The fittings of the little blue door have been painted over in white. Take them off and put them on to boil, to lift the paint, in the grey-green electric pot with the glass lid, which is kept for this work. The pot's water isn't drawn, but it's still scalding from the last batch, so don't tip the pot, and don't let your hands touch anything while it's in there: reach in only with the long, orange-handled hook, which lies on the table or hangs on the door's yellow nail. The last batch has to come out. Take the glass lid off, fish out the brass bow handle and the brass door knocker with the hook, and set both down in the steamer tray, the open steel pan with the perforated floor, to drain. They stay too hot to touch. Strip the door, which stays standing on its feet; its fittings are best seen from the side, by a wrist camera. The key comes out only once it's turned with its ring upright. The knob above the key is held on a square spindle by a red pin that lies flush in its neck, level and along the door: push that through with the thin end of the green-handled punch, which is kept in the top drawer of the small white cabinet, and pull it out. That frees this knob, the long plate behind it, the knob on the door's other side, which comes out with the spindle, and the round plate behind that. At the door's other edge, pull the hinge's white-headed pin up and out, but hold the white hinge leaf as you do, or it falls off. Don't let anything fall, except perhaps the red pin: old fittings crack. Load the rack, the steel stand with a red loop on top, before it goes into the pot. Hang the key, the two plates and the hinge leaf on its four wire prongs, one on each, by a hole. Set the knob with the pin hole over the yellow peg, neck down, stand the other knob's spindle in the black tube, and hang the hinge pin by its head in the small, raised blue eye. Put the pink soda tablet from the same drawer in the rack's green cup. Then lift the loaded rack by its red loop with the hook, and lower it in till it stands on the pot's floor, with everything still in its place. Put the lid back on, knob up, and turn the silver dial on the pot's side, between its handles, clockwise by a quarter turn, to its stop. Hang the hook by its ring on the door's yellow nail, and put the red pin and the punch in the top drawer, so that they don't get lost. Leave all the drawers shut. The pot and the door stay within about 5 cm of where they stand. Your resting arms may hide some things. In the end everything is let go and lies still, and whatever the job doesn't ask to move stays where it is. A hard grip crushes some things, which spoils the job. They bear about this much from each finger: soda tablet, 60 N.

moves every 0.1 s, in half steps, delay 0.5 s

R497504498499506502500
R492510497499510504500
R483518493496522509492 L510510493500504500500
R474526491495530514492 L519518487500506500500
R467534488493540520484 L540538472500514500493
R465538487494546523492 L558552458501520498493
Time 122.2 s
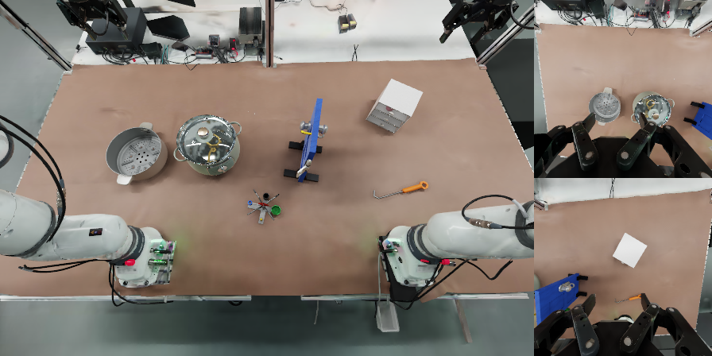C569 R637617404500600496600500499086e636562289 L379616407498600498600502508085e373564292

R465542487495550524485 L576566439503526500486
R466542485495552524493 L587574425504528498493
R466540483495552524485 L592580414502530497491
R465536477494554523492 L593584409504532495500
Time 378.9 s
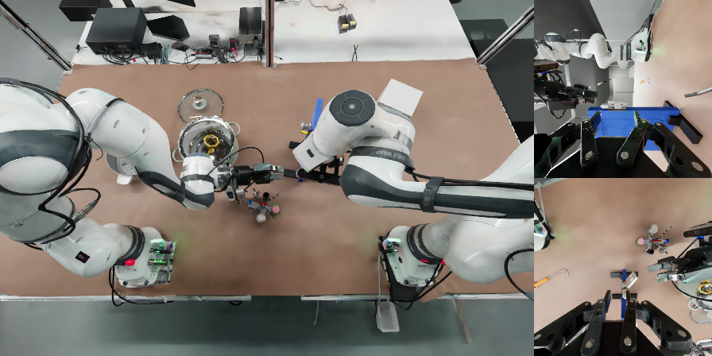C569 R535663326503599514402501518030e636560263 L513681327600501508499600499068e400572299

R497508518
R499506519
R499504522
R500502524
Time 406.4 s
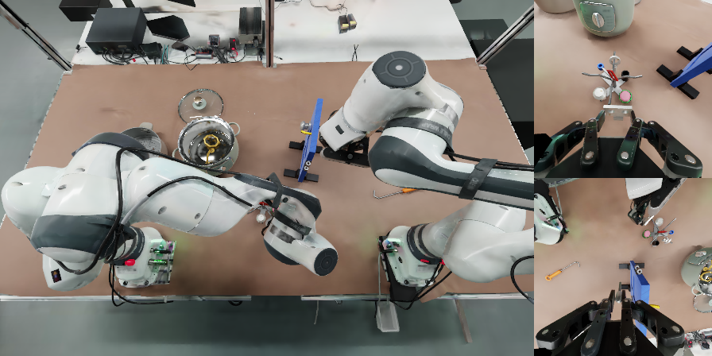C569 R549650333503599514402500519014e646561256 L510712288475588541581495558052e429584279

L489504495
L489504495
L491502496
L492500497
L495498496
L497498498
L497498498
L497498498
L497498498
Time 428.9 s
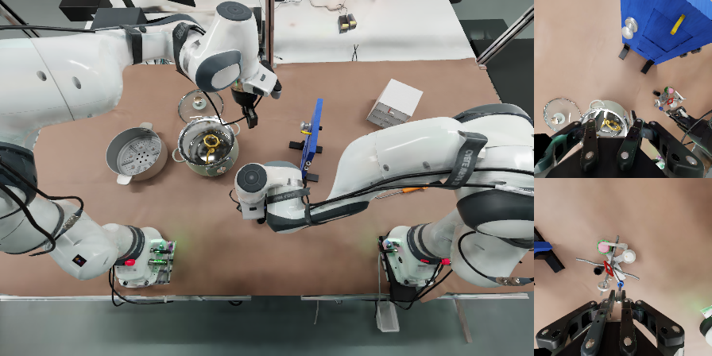C569 R480705307491599511441504419014e588578288 L480658366500600500537500407055e393565288

R501520498
R501522498
R501520498
R500520497
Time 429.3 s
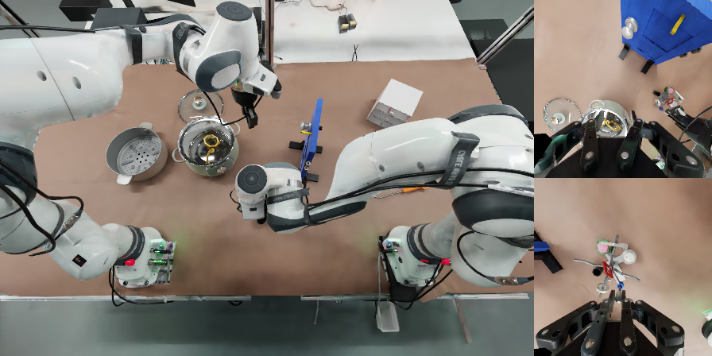C569 R480707307491599511441504419014e587579288 L480658366500600500537500407055e393565288

R500522497
R500518497
R500514497
R501510498
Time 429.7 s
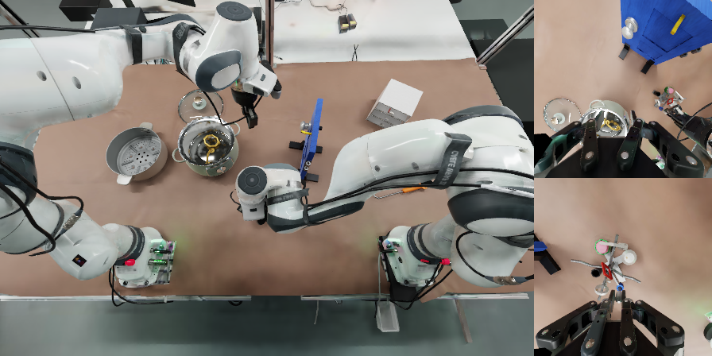C569 R480709307491599511441504419014e586580289 L480658366500600500537500407055e393565288

R501506498
R501504498
R500504497
hold
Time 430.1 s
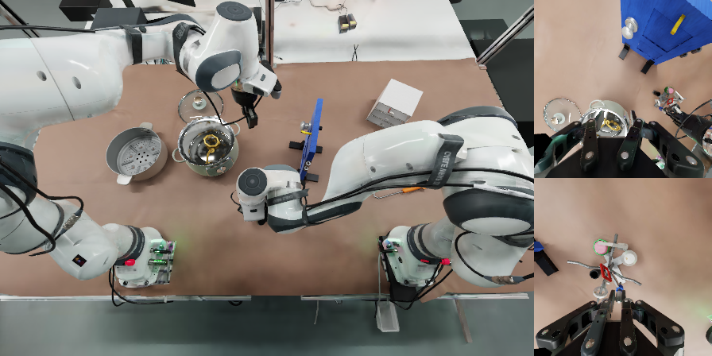C569 R480711307491599511441504419014e585581289 L480658366500600500537500407055e393565288

hold
hold
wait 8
R500500500500500500514
R502500501500500500511
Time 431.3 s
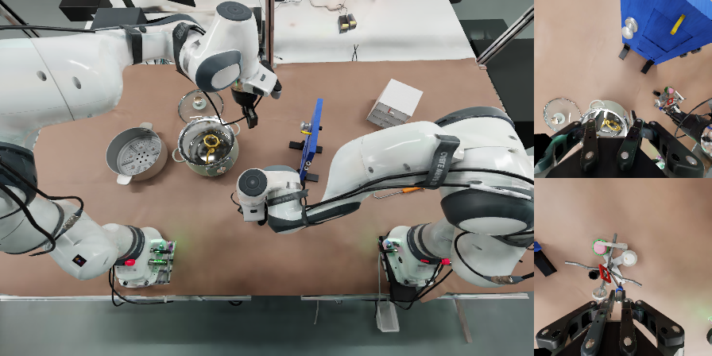C569 R480712307491599511441503419014e584581289 L480658366500600500537500407055e393565288

R502500501500500500511
hold
hold
hold
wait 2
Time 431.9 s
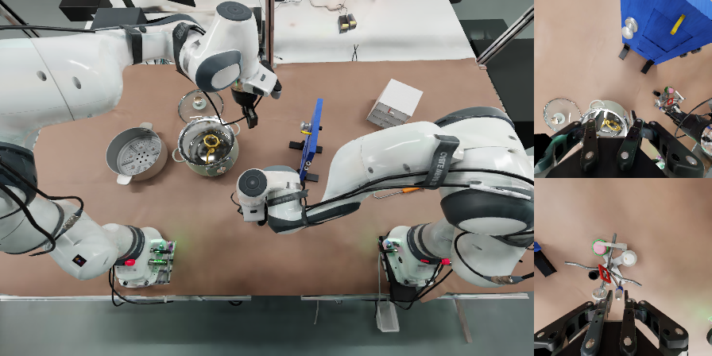C569 R480713306491599511441503419024e584581289 L480658366500600500537500407055e393565288

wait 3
R500486500 L503504507499502494500
R500472500 L505506514498504489500
R500456500 L511514525498510479500
R502440501 L515520533494514471500
R508418499 L518526543492518460500
R518400496 L521528552491520454500
R546390494495508496500 L526532556494522451500
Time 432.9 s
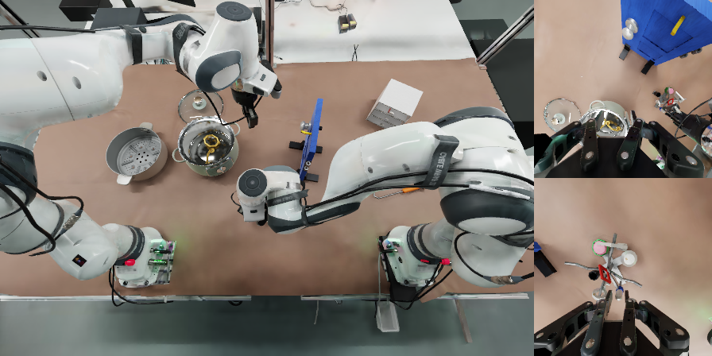C569 R480713307491599511441504419025e584581289 L480658367501600501537500407055e393565288

R574386494492516497500 L532536558494522451500
R604384496491524496500 L540538554495522449500
R628384497491528496500 L546538548495522449500
R640384495491532496500 L554536541498520449500
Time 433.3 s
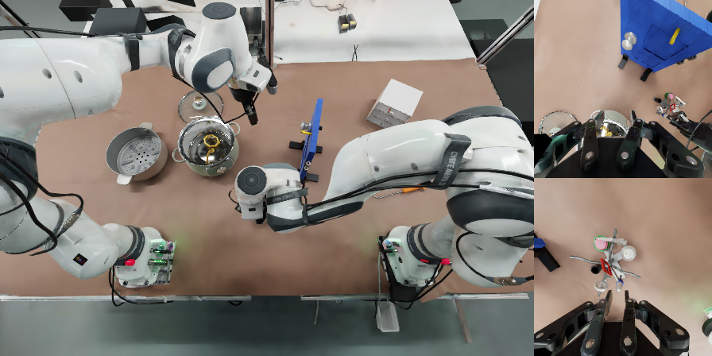C569 R478707308489599513440504420025e587579288 L483661372515599500530495405055e392565289

R646384492490534497500 L559534538499518450500
R646386492490536497500 L565530533502518450500
R646388497491538499500 L570528529502516450500
R641392506491538499500 L576524525504516446500
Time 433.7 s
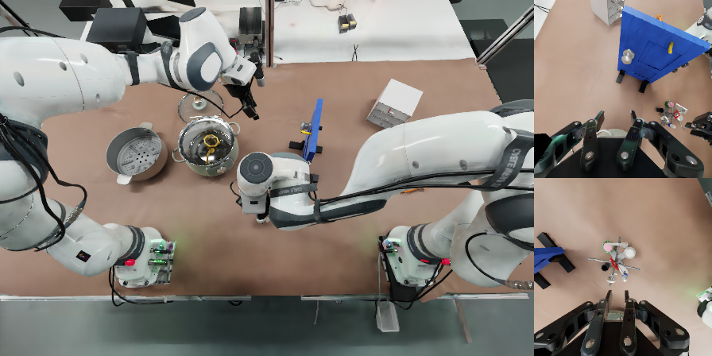C569 R484691310490599512433502426025e596572285 L486666380539592494517487402055e392567294

R637398513491538499500 L578522522505514445500
R630406522491536499505 L580522516507514443500
R620414528490536500505 L581520511508512441500
R607424536490534500511 L583516508508510441500
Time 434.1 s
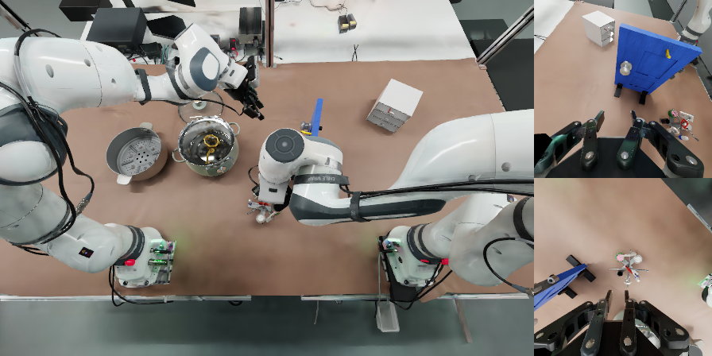C569 R501675312492599510421500439025e613563277 L493673384559580490504484401055e393571302

R598432542488532499507 L583514505509510440500
R590442553487532501513 L578508505507510443500
R582448564487532501507 L573502506505508445500
R567458578487534501509 L559492513504504454500
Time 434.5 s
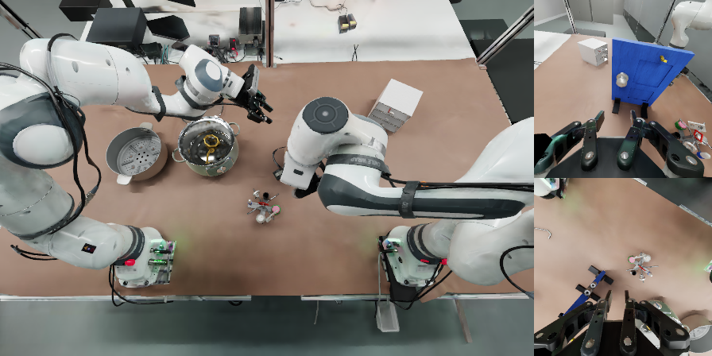C569 R518659317495599509411499455028e629560268 L502678384576564486493487401055e393576310

R553464588487536501500 L549486518505502459500
R536478600488536499500 L536476521502500470500
R521490611487536498500 L525470523502498477500
R502508623487536498500 L518466523500496483500
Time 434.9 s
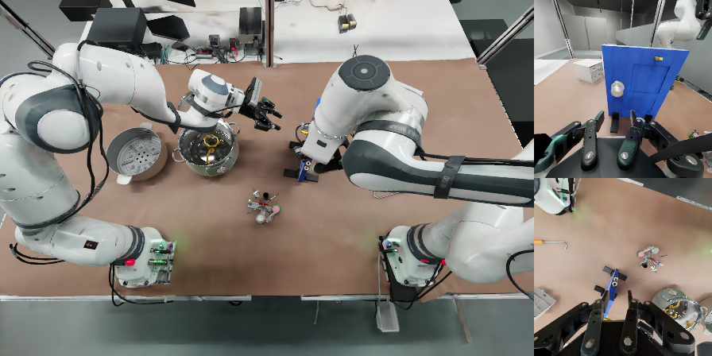C569 R532650328497600508404499471040e637560264 L512684381588544483484494402055e394583319

R490522633486536495500 L514466522502496484500
R485528627486532495500 L513468519501496486500
R482528618489528495500 L512470518501496486500
R483520591489522495500 L512470518501496486500
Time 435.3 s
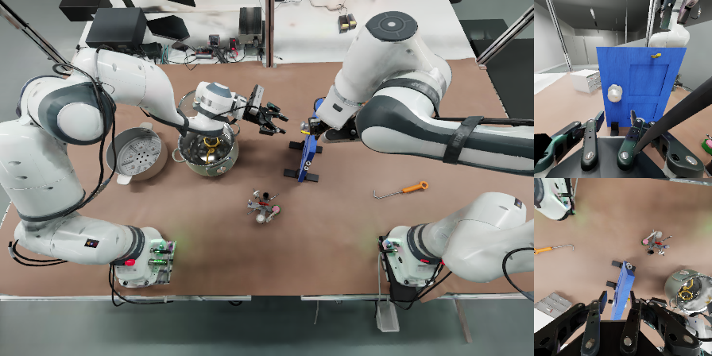C569 R542644344497600507401497490046e637560266 L517687380592533480480498402055e394590325

R485510568491516496500 L512470518501496486500
R489500536492510497500 L512470518501496486500
R491492513494504498500 L510472520501496486500
R494490498 L508478516498498489500
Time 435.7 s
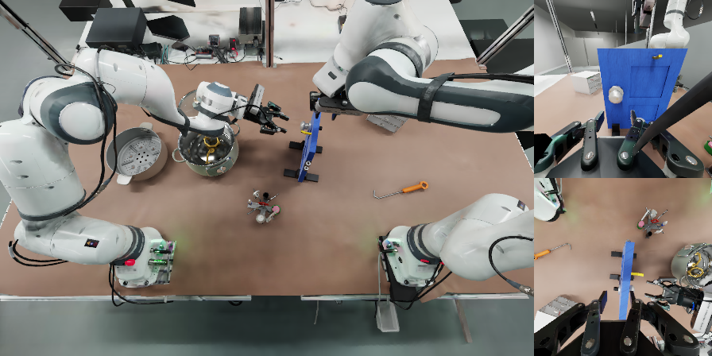C569 R543647364498600504400497509046e629560276 L518687381593532481480499402055e394590326

R496490492 L505488511499498492500
R497492490 L504494508499498494500
R497492490 L505496506
R496494492 L506494505
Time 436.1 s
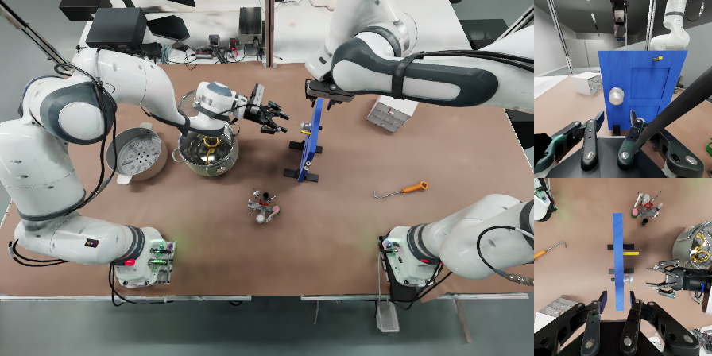C569 R542651375499600502402499518046e622562285 L518685381593530481481499402055e394590326

R495496494 L505494506
R494500495 L505494506
R494500495 L504496505
R494500495 L504496505
